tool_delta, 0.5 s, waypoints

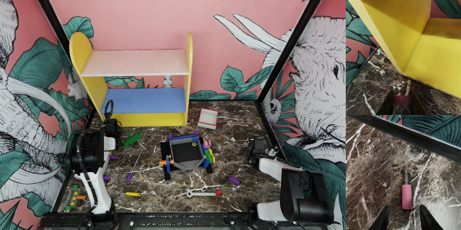R 452 843 387, 55 76 35, 48 6 -87, 40. L -386 833 591, -49 49 72, 87 21 45, 21. Camera 878, 0 77 64, 100 0 0

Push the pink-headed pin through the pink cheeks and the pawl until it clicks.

R497503522500504496501 L500500500500500500479
